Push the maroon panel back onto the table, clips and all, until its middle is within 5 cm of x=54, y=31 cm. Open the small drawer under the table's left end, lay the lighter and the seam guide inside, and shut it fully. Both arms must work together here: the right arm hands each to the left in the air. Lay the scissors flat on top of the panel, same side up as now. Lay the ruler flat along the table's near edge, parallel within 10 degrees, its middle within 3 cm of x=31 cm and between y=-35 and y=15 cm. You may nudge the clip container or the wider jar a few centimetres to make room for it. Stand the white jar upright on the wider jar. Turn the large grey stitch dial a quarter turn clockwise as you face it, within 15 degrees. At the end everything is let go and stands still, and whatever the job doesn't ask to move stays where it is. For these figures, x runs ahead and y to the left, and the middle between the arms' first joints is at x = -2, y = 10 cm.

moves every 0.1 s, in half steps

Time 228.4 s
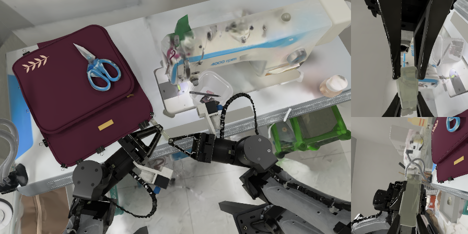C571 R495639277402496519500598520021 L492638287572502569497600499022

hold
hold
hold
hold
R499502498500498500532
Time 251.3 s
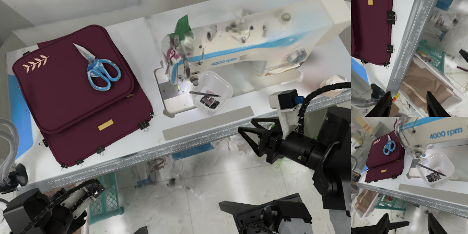C571 R542636287433550555574543552051 L430667248484589544556545430049

L502414469501470480500
L504442474500480485500
L509468482499488489500
L510492484498494491500
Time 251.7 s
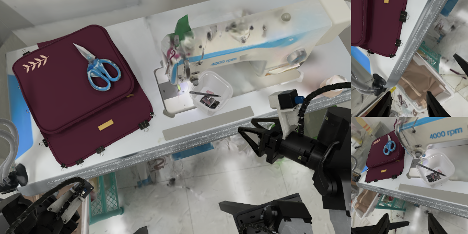C571 R542636287433550555574543552051 L430657245485589542566541437049

L509492490500496494500
L505490495
L503488497
L502488500
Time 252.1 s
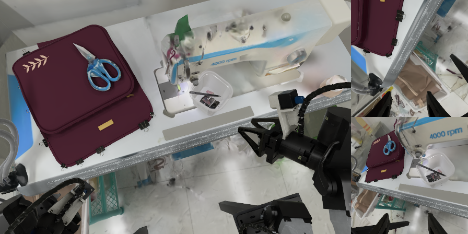C571 R542636287433550555574543552051 L430657244486590541568539438049

L500488502
L499490504
L500494502
hold
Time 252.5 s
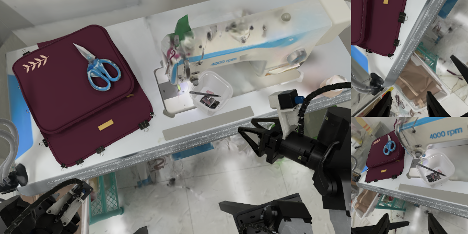C571 R542636287433550555574543552051 L430656244486590542568539438049

hold
hold
hold
hold
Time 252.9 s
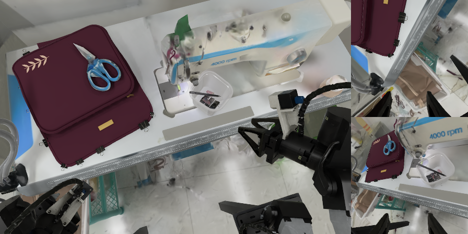C571 R542636287433550555574543552051 L430656244486590542568539438049

hold
hold
hold
hold
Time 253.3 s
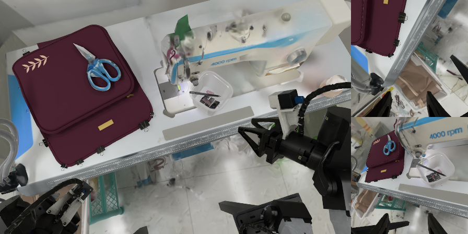C571 R542636287433550555574543552051 L430656244486590542568539438049

hold
hold
hold
hold
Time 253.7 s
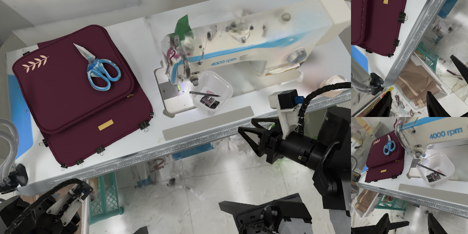C571 R542636287433550555574543552051 L430656244486590542568539438049

done
